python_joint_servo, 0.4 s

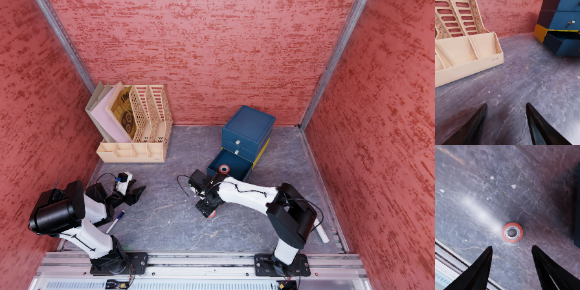R joints 54 98 66 -46 0 6, 206 -27 75, 14 15 -98, 75 -66 0, 60. L joints 26 98 14 48 52 29, 314 307 54, 79 -50 -36, -53 -85 2, 59. Camera -124 -67 881, 64 1 -77, 1 -100 0
right.servo_j([0.935, 1.706, 1.151, -0.810, 0.006, 0.097])
right.gripper.move(0.060)
left.servo_j([0.445, 1.705, 0.237, 0.845, 0.913, 0.506])
left.gripper.move(0.059)

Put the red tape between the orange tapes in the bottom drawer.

right.servo_j([0.932, 1.699, 1.134, -0.796, 0.014, 0.107])
left.gripper.move(0.060)
